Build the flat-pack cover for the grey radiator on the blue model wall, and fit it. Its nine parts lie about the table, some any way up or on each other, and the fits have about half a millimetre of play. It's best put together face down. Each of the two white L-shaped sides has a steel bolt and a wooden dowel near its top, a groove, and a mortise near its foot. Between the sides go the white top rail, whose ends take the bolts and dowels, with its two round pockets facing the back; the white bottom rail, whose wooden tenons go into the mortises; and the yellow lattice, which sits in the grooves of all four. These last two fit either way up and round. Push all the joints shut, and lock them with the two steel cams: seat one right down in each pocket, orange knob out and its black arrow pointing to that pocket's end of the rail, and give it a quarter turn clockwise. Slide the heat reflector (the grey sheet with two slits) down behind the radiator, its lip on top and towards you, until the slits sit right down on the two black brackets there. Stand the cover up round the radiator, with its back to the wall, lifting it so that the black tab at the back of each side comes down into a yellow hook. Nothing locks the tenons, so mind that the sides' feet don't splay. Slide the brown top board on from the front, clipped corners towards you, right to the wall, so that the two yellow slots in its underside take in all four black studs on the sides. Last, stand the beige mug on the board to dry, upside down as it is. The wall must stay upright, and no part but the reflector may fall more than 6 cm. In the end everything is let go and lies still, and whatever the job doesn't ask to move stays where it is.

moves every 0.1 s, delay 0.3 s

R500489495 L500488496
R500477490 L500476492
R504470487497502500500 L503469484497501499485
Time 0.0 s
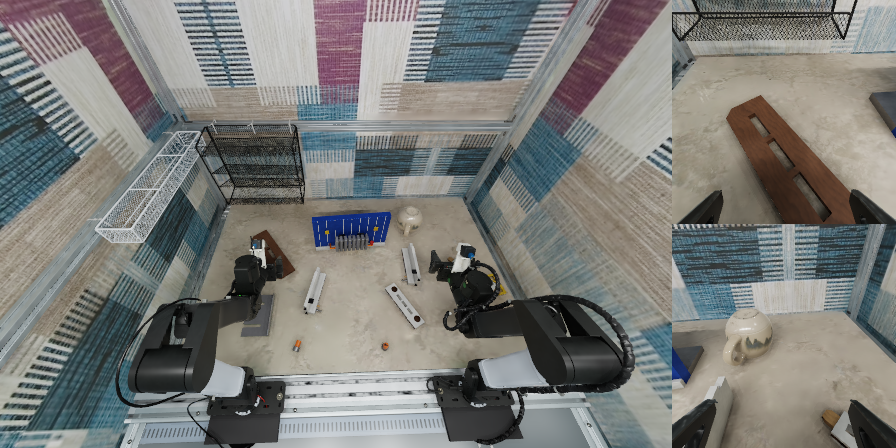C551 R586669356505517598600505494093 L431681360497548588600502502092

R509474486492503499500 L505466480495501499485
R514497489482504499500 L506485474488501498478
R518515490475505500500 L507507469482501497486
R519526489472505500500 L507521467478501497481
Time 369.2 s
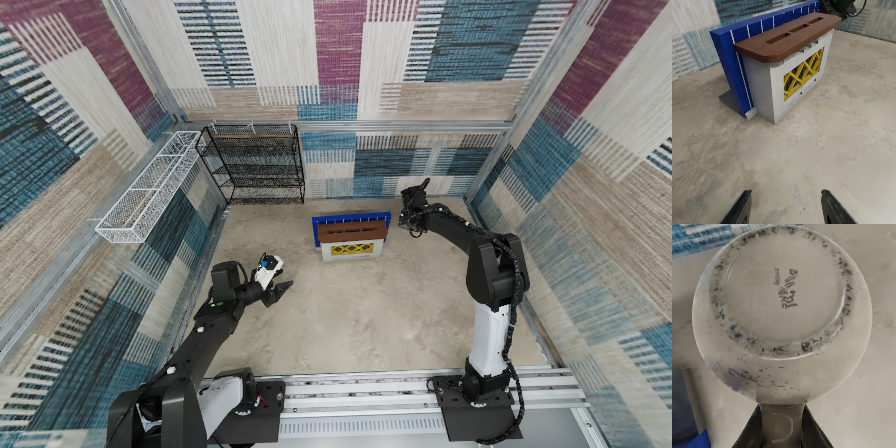C551 R567677395519581555595498470019 L455668334566545561568500426051

R493461449496480502490
R489468445495479502490
R488469445495479502490
R483468447497479502490
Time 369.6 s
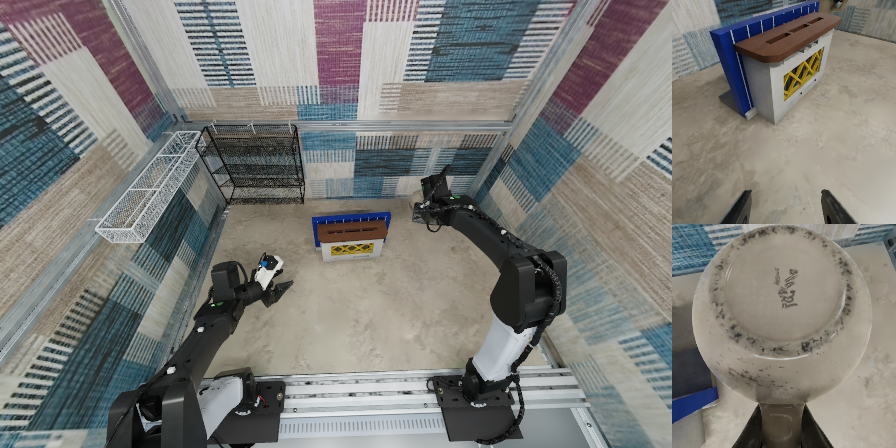C551 R571658386512580559598499482019 L455668334566545561568500426051

R479467449497479502490
R469474455497480502490
R459482461497480503490
R460490470496482503490
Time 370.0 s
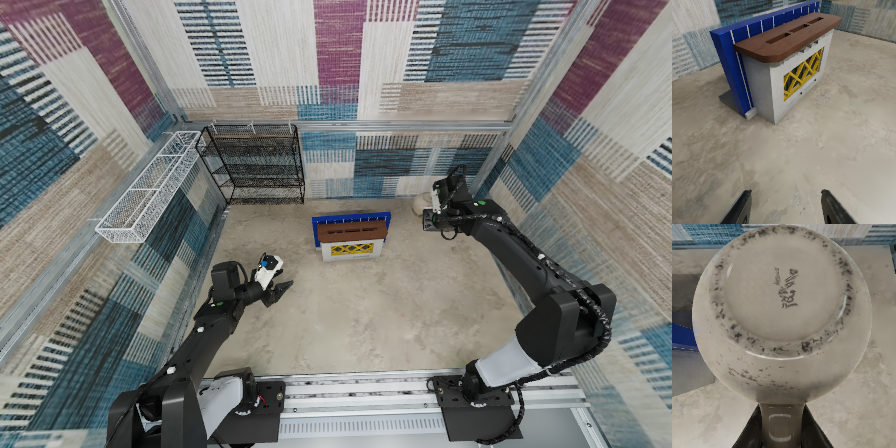C551 R570647371503581559600498498019 L455668334566545561568500426051

R458496476496484503490
R456497481497487503490
R459495486498489503490
R456494488499489503490
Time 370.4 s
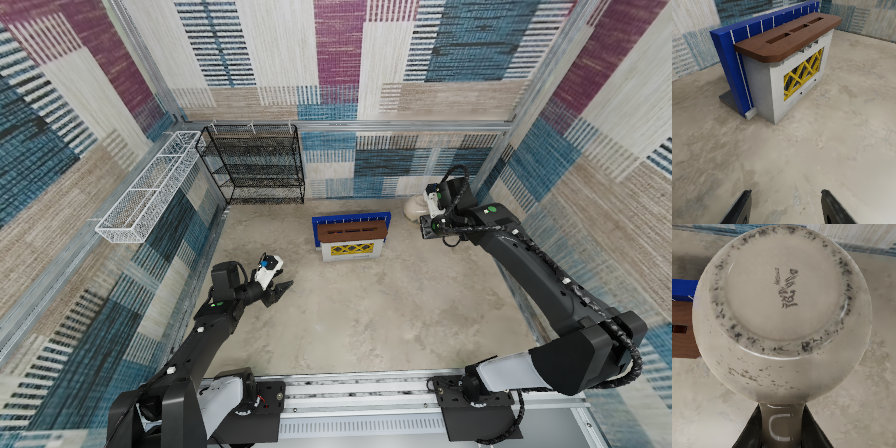C551 R560641360494581558599497514019 L455668334566545561568500426051

R456494492499491503490
R460493496500493503490
R455495497500492504490
R454497496499492503490
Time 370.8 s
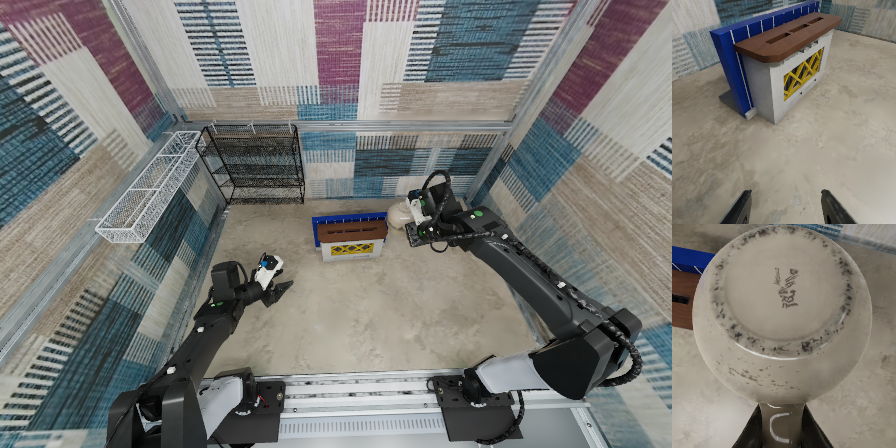C551 R547641355487582555596497527019 L455668334566545561568500426051

R458496498499493503490
R455495497499493503490
R457495496499493503490
R459496496499493503490
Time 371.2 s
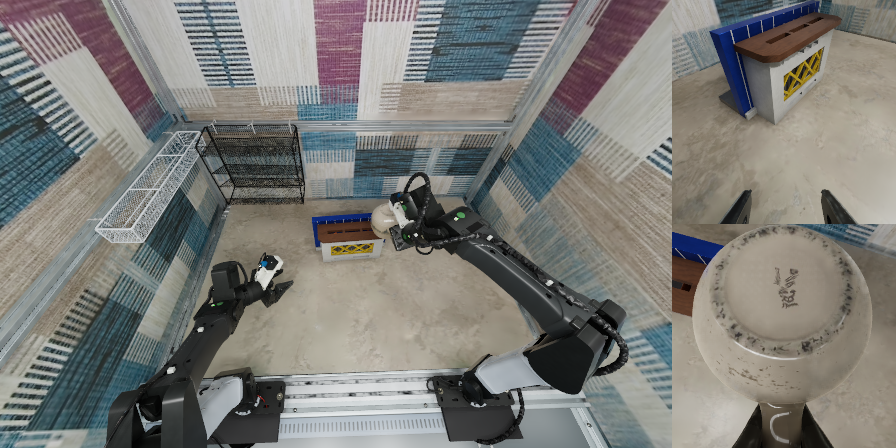C551 R536641353483582554594497534019 L455668334566545561568500426051

R463499497499493503490
R469501499499495502490
R473501501499496502490
R475499503499496503490
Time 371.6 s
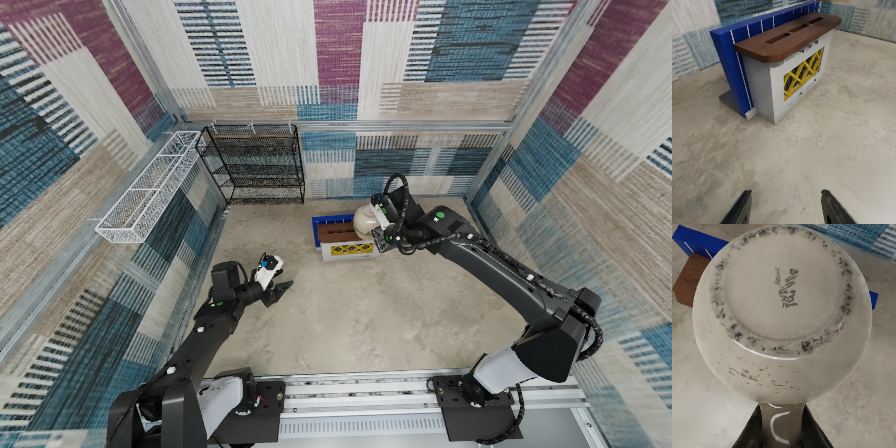C551 R522641351478582553591498542019 L455668334566545561568500426051

R479497503499497503490
R484498505500498503490
R487500505500498503490
R489502507500498503490
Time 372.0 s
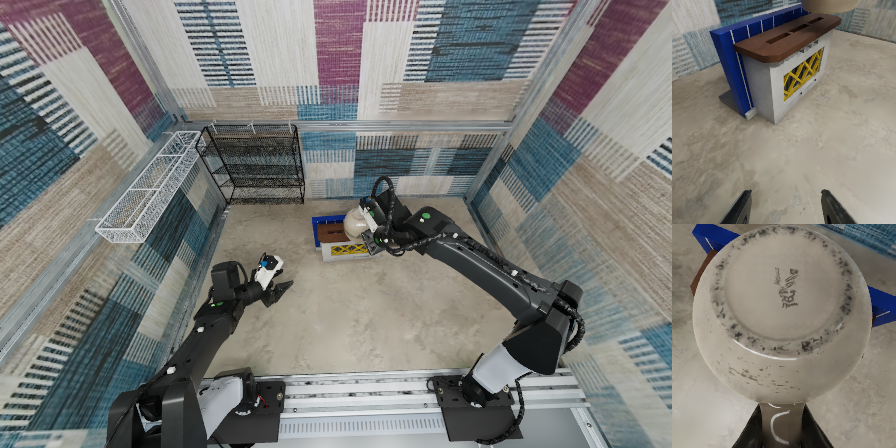C551 R518642351477583551590497545019 L455668334566545561568500426051

R489504508500498503490
R489505510500498503490
R489504508499498503490
R490503506499498503490
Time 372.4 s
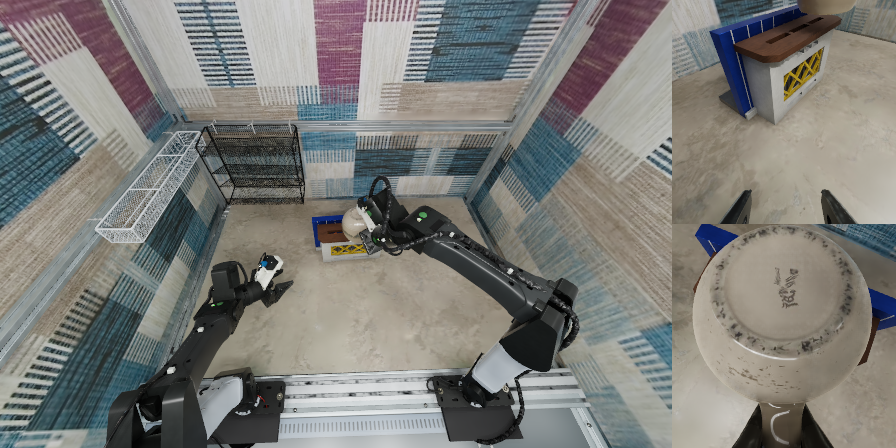C551 R516643352477583551589498545019 L455668334566545561568500426051

R491502505499498503490
R491500504500498503490
R491500504500498503490
R491500504500498503490
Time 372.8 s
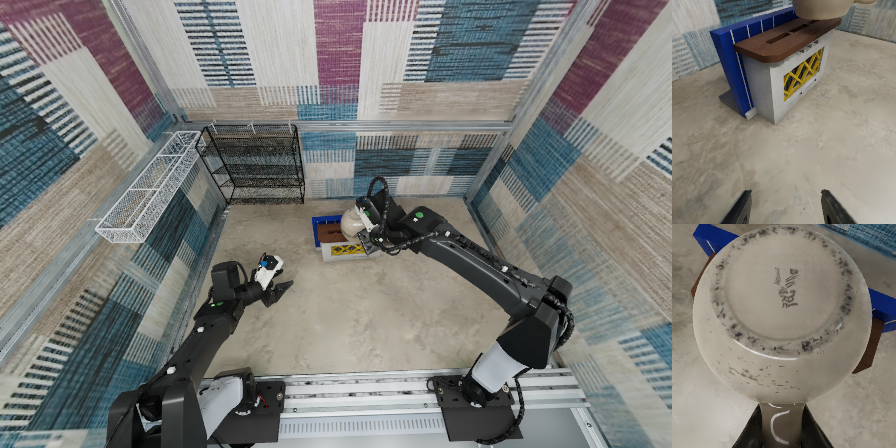C551 R516644353477583551589497545019 L455668334566545561568500426051

R491500503499498503490
R493499502499498503490
R495496502
R497494501
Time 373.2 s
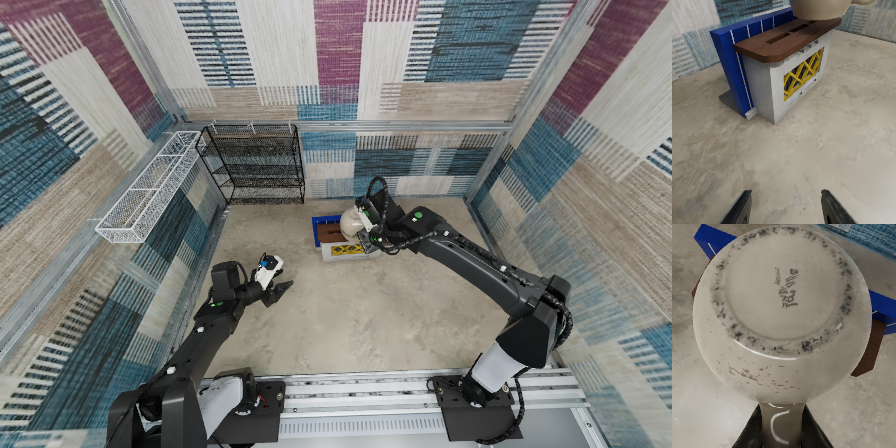C551 R515645353476583551589498545019 L455668334566545561568500426051

R498494501
R499496500
hold
hold
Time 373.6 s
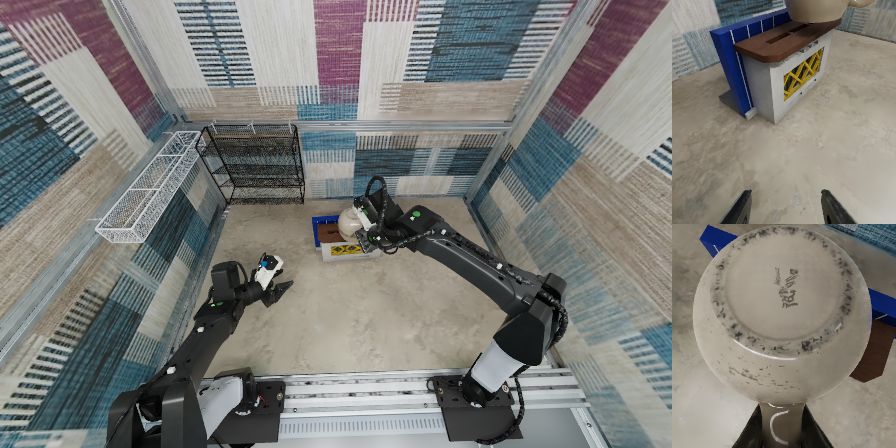C551 R513645354474583550589500546019 L455668334566545561568500426051

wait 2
R501503502502500500490
R500507504503500501490
R501510506504500502490
R503514505504501501490
R504512504504501501490
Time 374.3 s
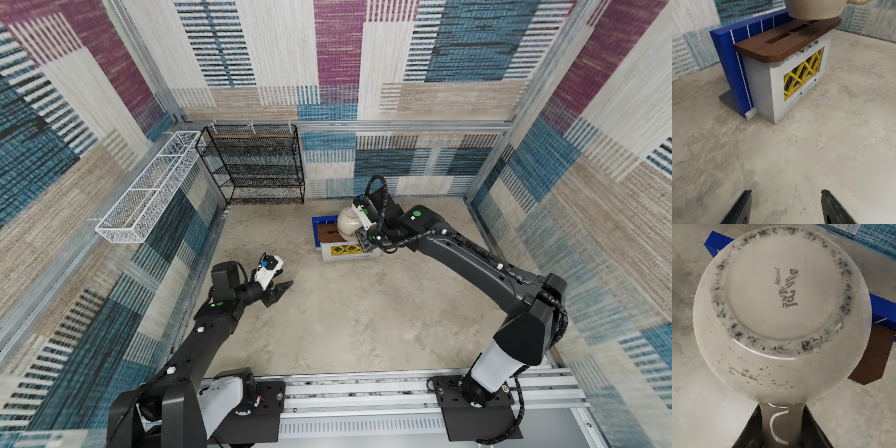C551 R513644355472581551588501547019 L455668334566545561568500426051

R504507504505501502490
R503500503505501502490
R504498502505501502490
R505498500504501502490
